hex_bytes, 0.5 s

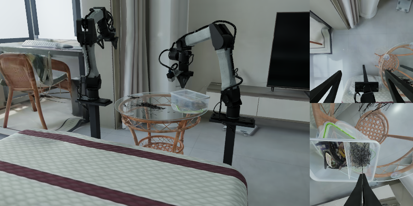R 165 336 1426, 1 100 1, -62 0 79, 1. L -302 147 1731, 17 90 40, 93 -1 -36, 94. Camera 447, 0 29 96, 100 -1 0

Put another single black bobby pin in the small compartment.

8927F1A9F8038057FBFFF800800800800800800000
